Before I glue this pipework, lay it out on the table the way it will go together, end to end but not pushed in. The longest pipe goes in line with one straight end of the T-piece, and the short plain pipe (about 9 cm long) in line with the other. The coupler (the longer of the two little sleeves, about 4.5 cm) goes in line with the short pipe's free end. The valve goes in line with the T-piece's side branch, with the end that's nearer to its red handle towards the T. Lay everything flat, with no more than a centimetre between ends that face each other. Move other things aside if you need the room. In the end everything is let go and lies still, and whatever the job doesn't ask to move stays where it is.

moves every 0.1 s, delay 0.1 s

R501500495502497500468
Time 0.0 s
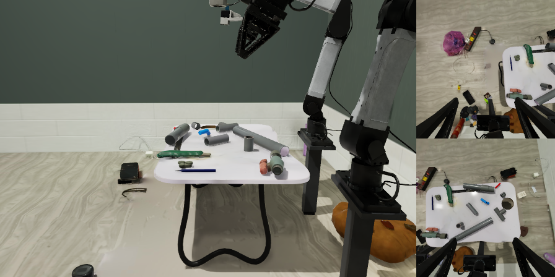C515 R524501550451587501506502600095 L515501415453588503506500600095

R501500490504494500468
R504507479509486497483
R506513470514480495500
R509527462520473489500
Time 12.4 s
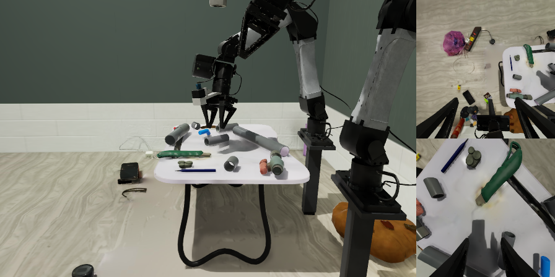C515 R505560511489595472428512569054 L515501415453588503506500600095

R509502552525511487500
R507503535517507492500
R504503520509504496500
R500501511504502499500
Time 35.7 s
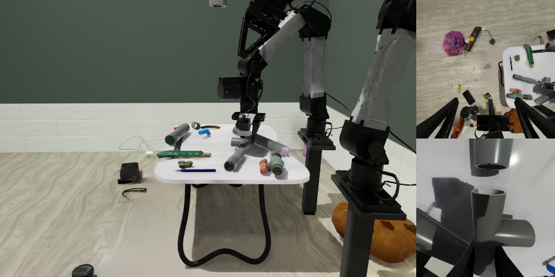C515 R532574516501600501404501527030 L515501415453588503506500600095

R497497496
R498497497
R498496497
R498496497
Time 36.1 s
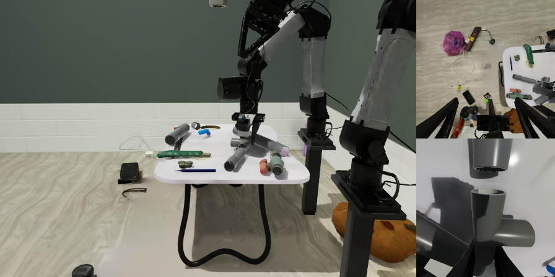C515 R532575516501600501404501527029 L515501415453588503506500600095

R498496497
R498496497
R498496497
R498496497
R498496497
R498496497
R498496498
R498496499
R497496499
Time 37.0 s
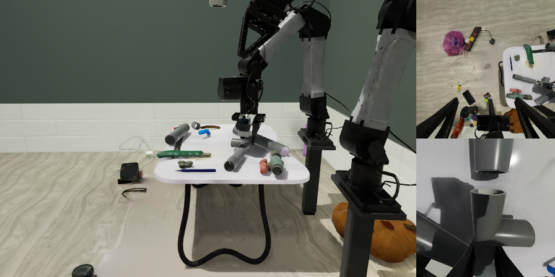C515 R532575515501600501404501528029 L515501415453588503506500600095

R497497499
R497497499
R497496499
R497496499
R497497499
R497496499
R497496499
R497496499
R497496499
R497496499
R498497499
R499498500
hold
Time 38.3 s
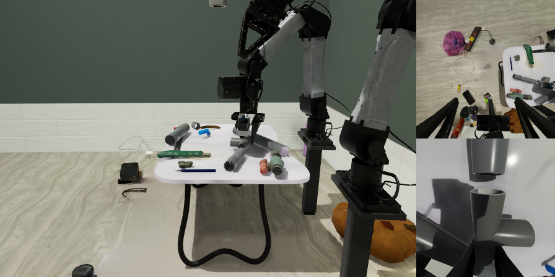C515 R532574515500600501404500528029 L515501415453588503506500600095

hold
R499499499
R499500498
R498502496
R497504494
R496505494
R496506495
R497506497
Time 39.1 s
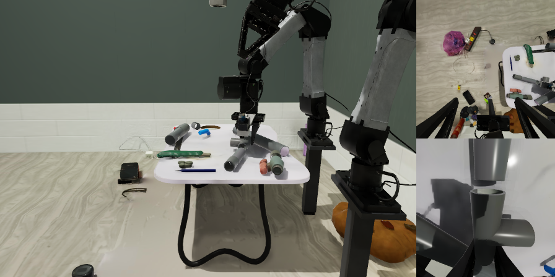C515 R531574514500600501404500527029 L515501415453588503506500600095

R498506498
R498505499
R498505499
R499505499
R499505499
R499505499
R499505499
R499505499
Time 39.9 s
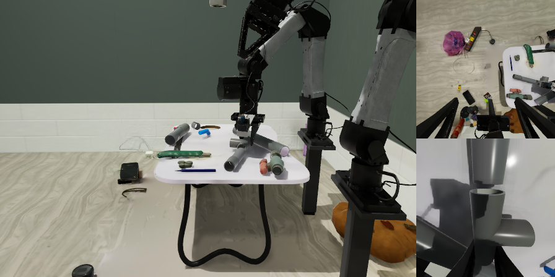C515 R531575513499600500404499528029 L515501415453588503506500600095

R499504499
R499502500
hold
hold
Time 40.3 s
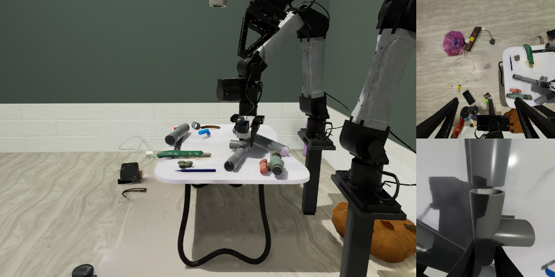C515 R531576513500600501404500528029 L515501415453588503506500600095

hold
R500500500500500500522
R500500500500500500522
R500500500500500500520
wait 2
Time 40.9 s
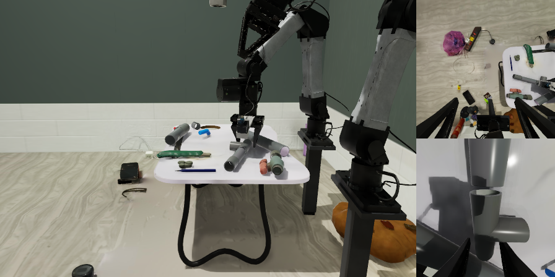C515 R531576513500600501404500528050 L515501415453588503506500600095

hold
R500490500
R500480500
R501467501
R504458502500499499500
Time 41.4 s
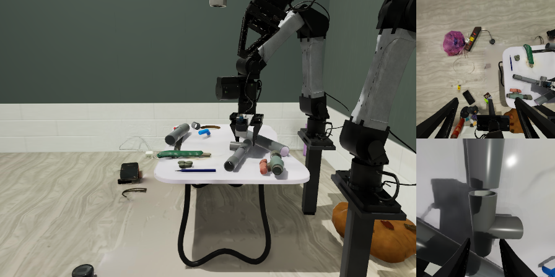C515 R530573513500600501404500528050 L515501415453588503506500600095

R512465509498489498513
R520477515496480496513
R530491524494466494507
R536498529491457494500
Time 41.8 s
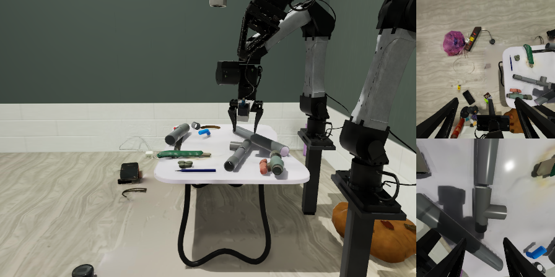C515 R530563514498600498402498519063 L515501415453588503506500600095

R538500527489451495500
R535499523488449497500
R527499513489458499500
R522500506491468499500
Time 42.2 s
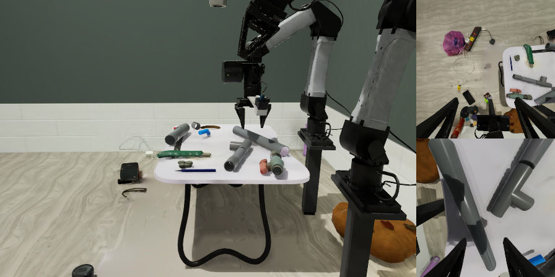C515 R537563525503599490402502481063 L515501415453588503506500600095

R517500500494479499500
R514500498496487498500
R512500498497493498500
R512500498497496497500
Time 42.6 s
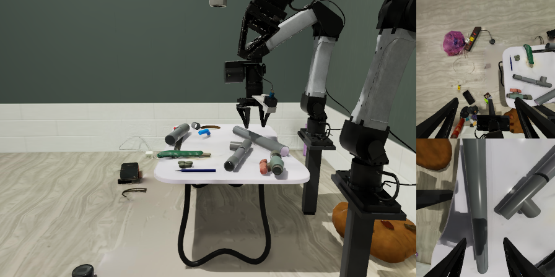C515 R539563526505599487408499461063 L515501415453588503506500600095

R512500498497497497500
R512500499498498497500
R512500499498499497500
R512500499498499497500
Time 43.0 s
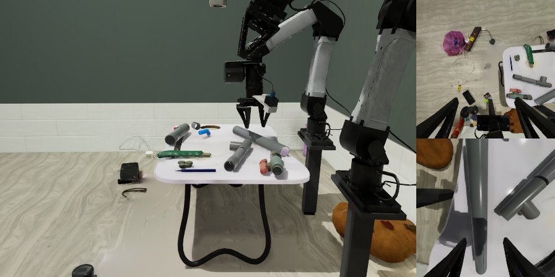C515 R539563525505599486409499459063 L515501415453588503506500600095

R512500499498499497500
R511500499498499497500
R512500499498499497500
R512500499498499497500
R512500499498499497500
R512500499498499497500
R511500499498499497500
R510500500
R506500500
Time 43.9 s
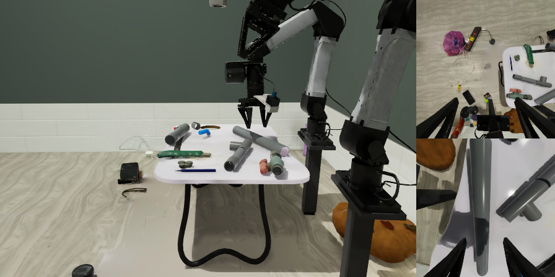C515 R541563525506599486409500458063 L515501415453588503506500600095

R505500500
R504500500
R504500500
R504500500
R504500500
R503500500
R503500500
R503500500
R503500500
R503500500
R503504501
R503507501
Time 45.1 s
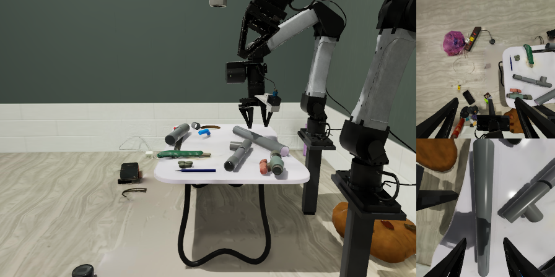C515 R542563525507599485409500458063 L515501415453588503506500600095

R502514501
R499519501
R497524500
R496527500
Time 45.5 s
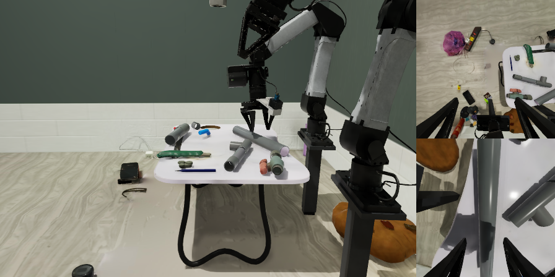C515 R543565525509598485409502458063 L515501415453588503506500600095

R495526500
R494523500
R493516500
R493511500
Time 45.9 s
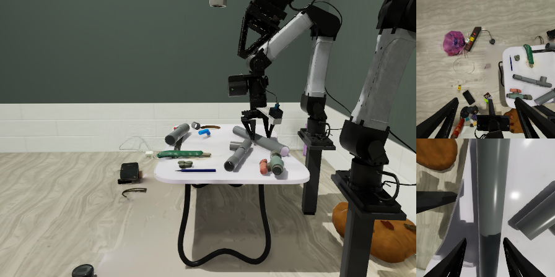C515 R544573526509598485409502458063 L515501415453588503506500600095

R494507500
R496507500
R498507500
R500506500
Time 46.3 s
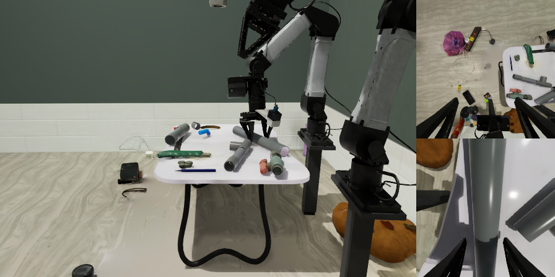C515 R543575526507599485409500458063 L515501415453588503506500600095

R500505500500500499460
R500505500500501499460
R500504500500500499460
R500504500500500499467
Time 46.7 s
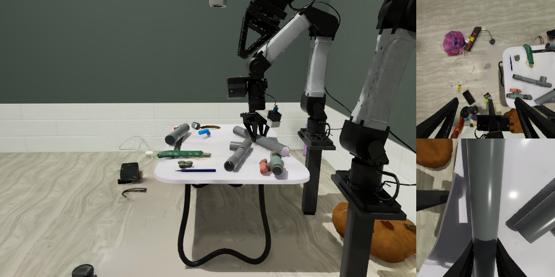C515 R543575526507599485409500458034 L515501415453588503506500600095

R500504500500501499467
R500504500500501499467
R500504500
R500504500
R500504500
R500504500
R500504500
R500504500
R500504500
R500504500
R500496500
R500488500
R500472500
R500457500
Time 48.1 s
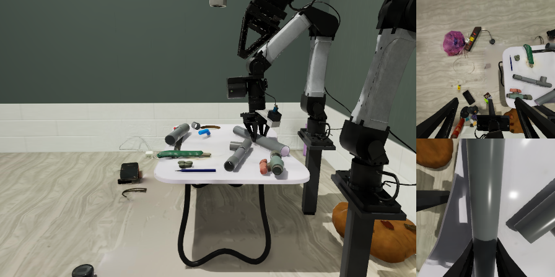C515 R543574526508599485409501458034 L515501415453588503506500600095

R499450504500503501490
R503452508500505500490
R510468527501518498490
R514481543501529497490
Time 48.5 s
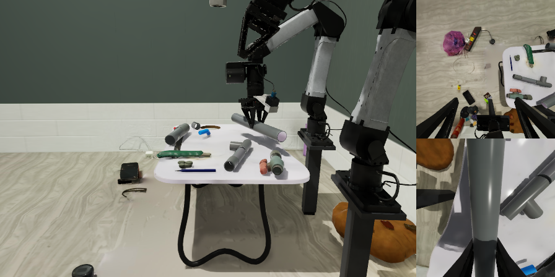C515 R540562527505599484408498462034 L515501415453588503506500600095

R514489559501540499490
R513492566501545500490
R512499559500541500490
R509503550500536500490
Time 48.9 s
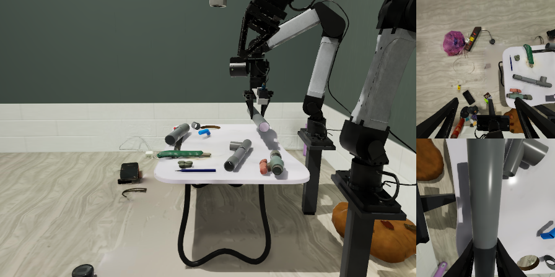C515 R544559547499599484400500505034 L515501415453588503506500600095

R504516529500522500490
R500527513500511500490
R497530502500504501490
R494526500501502503490
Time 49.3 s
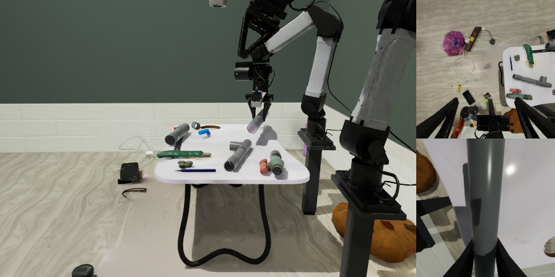C515 R547566556498598483404503529034 L515501415453588503506500600095

R490515499502501504490
R488507497502501504490
R488503495502500504490
R491502494501501503490
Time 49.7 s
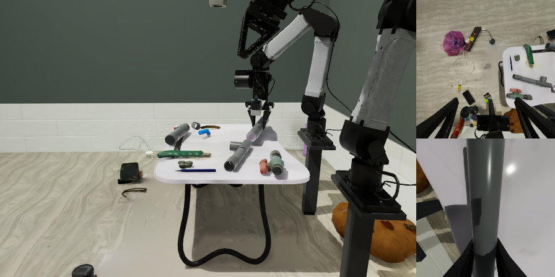C515 R546571556497599484405502530034 L515501415453588503506500600095

R494502494
R495500495
R496499497
R496498497
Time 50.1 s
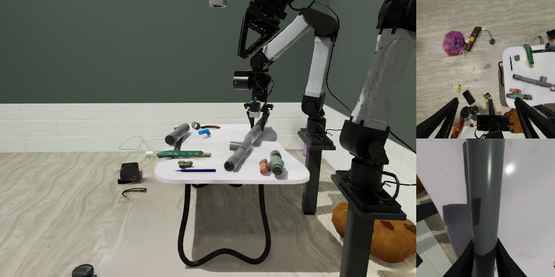C515 R545573554496599484405501530034 L515501415453588503506500600095

R497498498
R497498498
R497498498
R497498498
R498498498
R498498498
R498498498
R497498498
R497498498
R498498498
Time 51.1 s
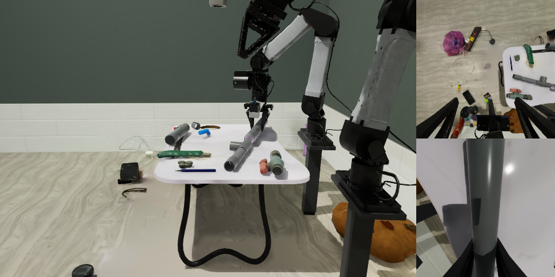C515 R545573554495599484405500531034 L515501415453588503506500600095

R498498499
R498498499
R498498499
R498498499
R498498499
R498498499
R498498500
R499498500
R499498501
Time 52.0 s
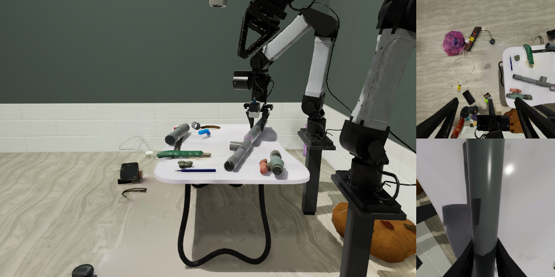C515 R545573553495599484405500531034 L515501415453588503506500600095

R499498501
R499498501
R499498501
R499498501
R498499500
R498500499
R498503497
R498505496
R498506496
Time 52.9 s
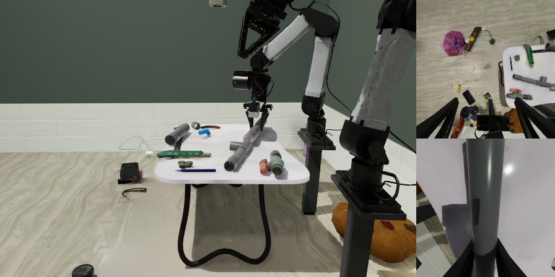C515 R544573553495599484405500530034 L515501415453588503506500600095

R499506497
R499504499
R500503499
R501503499
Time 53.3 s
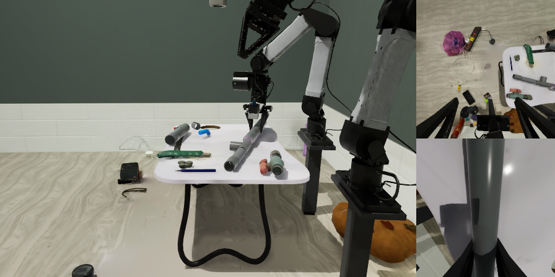C515 R544573552494599485405499530034 L515501415453588503506500600095

R501503499
R501503499
R501503499
R501503499
R501503499
R501502499
R501502499
R501502499
R501502500
R501502500
R502502500
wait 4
R501501500500500499530
R501501500500500499530
R500500500500500499526
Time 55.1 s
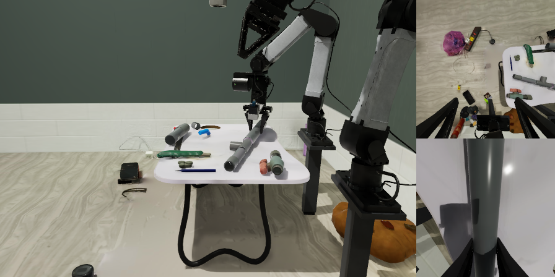C515 R544574552494599484405499531049 L515501415453588503506500600095

hold
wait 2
R500491500 L502500504498504500500
R500483500 L504500508496507500500
R499468501 L510505517492516499500
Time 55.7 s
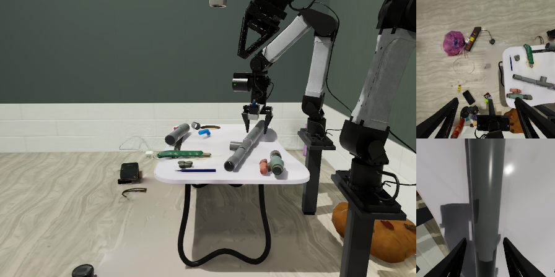C515 R544574552495599484405500531063 L515501415453588503507500600095

R499455501 L516510524487523498500
R498445500501505502500 L523523532484533496500
R500442498500510501500 L526532535481539495500
R497437495499524502500 L527545539481545493500
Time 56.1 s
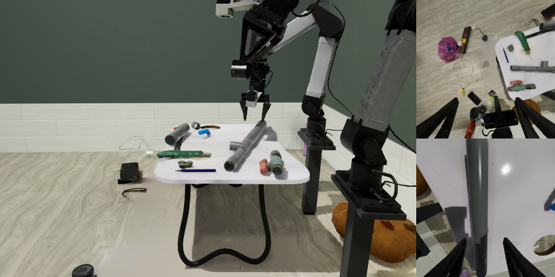C515 R541561553491599486406496533063 L520506425457590506533509594095

R492433494498537504500 L526552542481549492500
R486424493495550508500 L525560543483552492500
R482417494492558511500 L524563544486554492500
R482418495489560512500 L522565542490553493500
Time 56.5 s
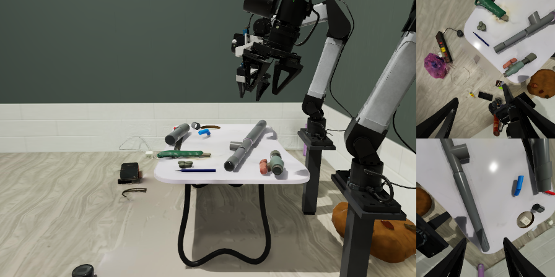C515 R535539552479597490422489561063 L531524441474596509577515562095

R482422495486560512500 L520564543494552494500
R487440496486550510500 L516563540499546493500
R491455498488540508500 L514562539503542492500
R497479501491526503500 L509554531506532493500
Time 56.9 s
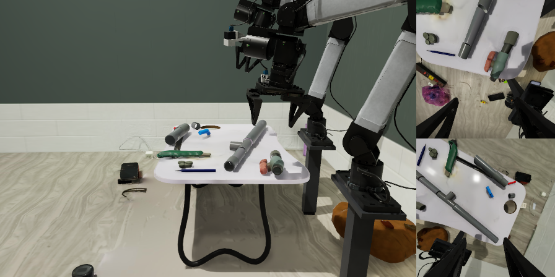C515 R529515551462592495464490593063 L540546452490599510599508515095

R498491502495516501500 L507547525507525493500
R499496503499509500500 L503533518508516495500
R498495504501505502500 L502524513507510495500
R497494504502503503500 L502513509506506497500
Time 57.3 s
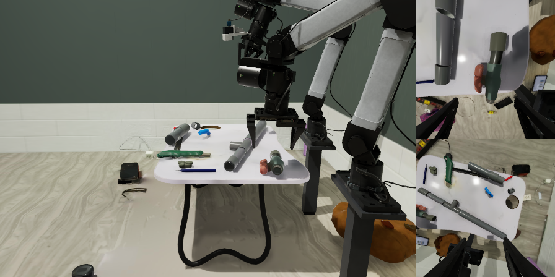C515 R529513550462592495479497598063 L541561458500599515600501493095

R496493505503502503500 L503507506504504497500
R496493505503502503500 L504504502502502497500
R496493505503502503500 L505504500501501496500
R496493505503501503500 L506504499501501496500
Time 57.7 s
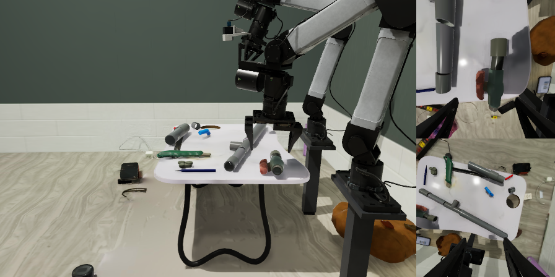C515 R529513550462593495481498598063 L541562461500598518599502489095

R496493505503501503500 L506504499501500496500
R495493505503501504500 L507503499501500496500
R495493505503501504500 L507503499501500496500
R495493505503501504500 L507503498500500496500
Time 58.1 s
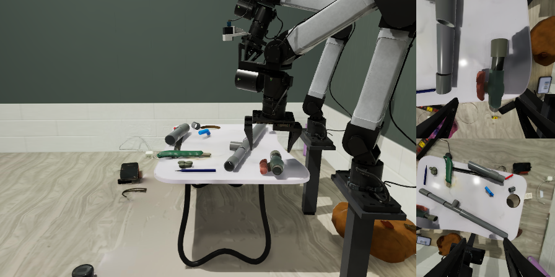C515 R529513550463593495481498598063 L540562461500598519599502489095

R495493505503501504500 L507503498500500496500
R495493505503501504500 L507503498500500496500
R495493505503501504500 L507503498500500496500
R495493505503501504500 L507503498500500496500
R496493505503501503500 L507503498500500496500
R497495504502501503500 L506503498500500496500
R498497502 L505503498
L504502499
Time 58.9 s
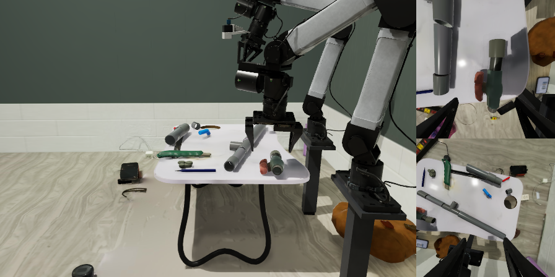C515 R528511551460592497482495598063 L541563461502598519599500489095

L503502499
L503502499
L503502498
L503501498
L503501498
L503501499
L503501499
L503501499
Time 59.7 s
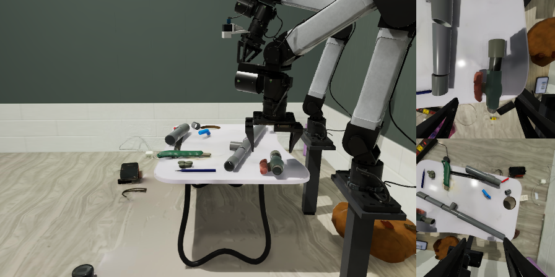C515 R528511551459591497482495598063 L541563461502598519599500489095

L503501499
L503501499
L503504499
L502508499
L501514499500501500500
L499518501
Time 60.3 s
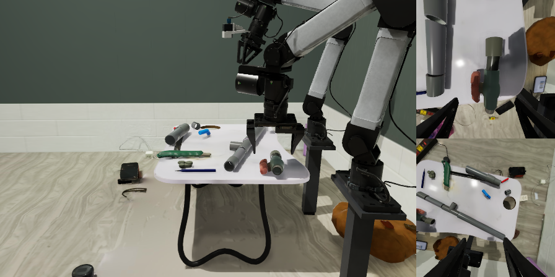C515 R528511551459591498482495598063 L543565460504598518599498489095

L496521503
L494523504501501503500
L493521505502501504500
L492518505502500504500
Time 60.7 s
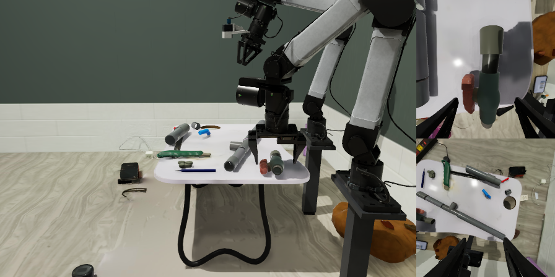C515 R528511551459591497482495598063 L544572459507598517599495488095

L491511506502500505500
L491506506502500504500
L493503505502500504500
L494503504
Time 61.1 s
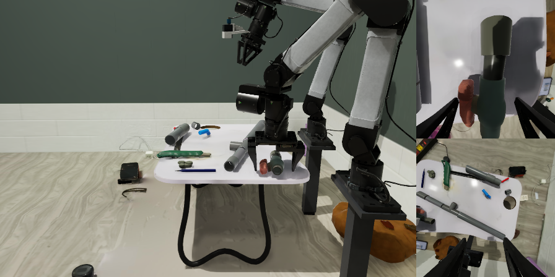C515 R528511551459591497482495598063 L544576459505598518599497488095

L496503503
L496502503
L497501502500500501460
L497501502500500501460
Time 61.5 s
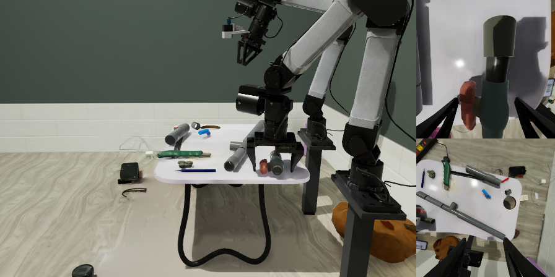C515 R528511551459591497482495598063 L543576460504598519599498488086

L498500502500500501460
L498500502500500501460
L498500502500500501460
L498500501500500501460
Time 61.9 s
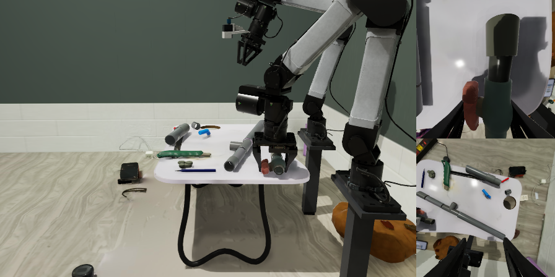C515 R528511551459591497482495598063 L543577460504598519599498488064

L498500501
L498500502
L498500502
L498500502
L498500501
L498500502
L498500501
L498500501
L498500501
L498500501
L498500502
L498500501
L498500501
L498500501
L498500502
L498500502
L497500501
L497500501
L497500501
L498500501
L498500501
L497500501
L497500501
L497500501
L498500501
L498492501
L498483501
L497467501
L496452502
L494448505501498503490
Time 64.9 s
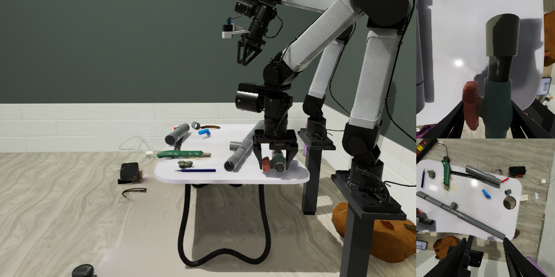C515 R528511551459591497482495598063 L543573460505598518599497488064

L496453505500496501490
L490470514497487498490
L482483524496478498490
L467492541496465498490
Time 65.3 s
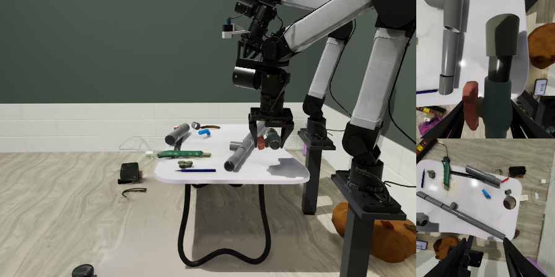C515 R528511551459591497482495598063 L539560464502598520600499494064

L455496550496455499490
L443494561497445502490
L436493567498439504490
L436492567500436505490
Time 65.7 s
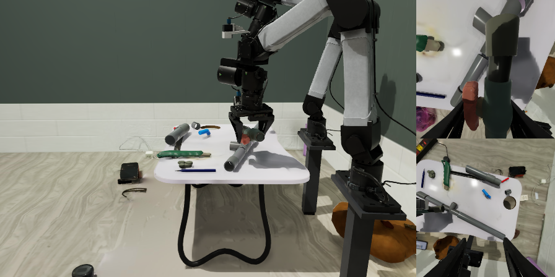C515 R528511551459591497482495598063 L526561481500599514595496531064

L437492565501436505490
L445493555501440504490
L450493549501444504490
L464499533500455504490
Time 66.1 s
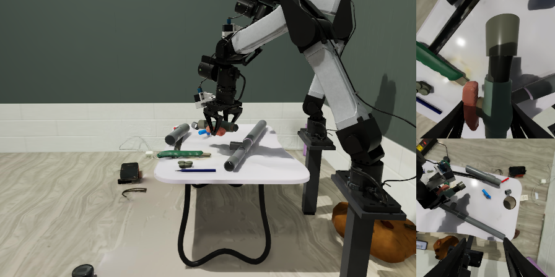C515 R528511551459591497482495598063 L508561502490599514568497573064

L474503522499464503490
L487513506498476502490
L491520500498485503490
L494519497498491504490
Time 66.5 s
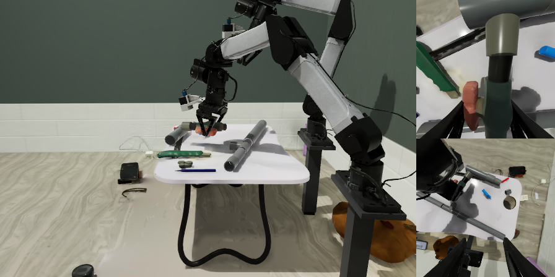C515 R528511551459591497482495598063 L500565512486599510536496593064

L493517499498495505490
L492509502499497505490
L492505503500498506490
L493504502499498505490
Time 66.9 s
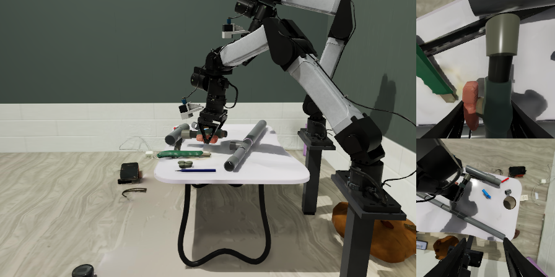C515 R528511551459591497482495598063 L500570511487599508531497595064

L494504500499498505490
L494502501499499505490
L494503501499499505490
L494501501499499505490
